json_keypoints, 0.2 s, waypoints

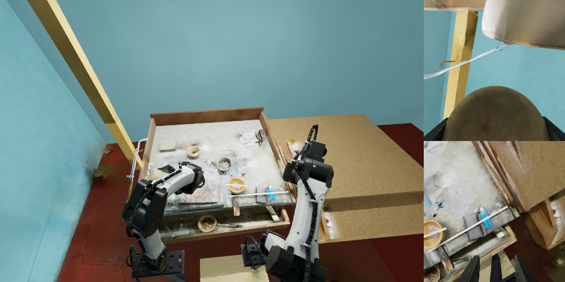R 208 -350 266, 43 -25 -87, -50 -87 0, 36. L 293 235 197, 41 89 -21, -90 37 -23, 84. Camera -128 5 878, 68 -5 -73, -8 -100 -1
{"right": {"points": [156.4, -319.9, 370.6, 221.6, -325.1, 266.2, 193.6, -373.9, 266.3]}, "left": {"points": [243.6, 128.2, 222.2, 246.6, 253.7, 185.7, 340.1, 215.4, 209.1]}}

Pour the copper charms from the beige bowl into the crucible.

{"right": {"points": [156.4, -320.0, 370.6, 221.7, -325.1, 266.1, 193.6, -374.0, 266.2]}, "left": {"points": [268.0, 127.6, 240.5, 273.9, 239.4, 178.9, 347.1, 226.7, 225.0]}}
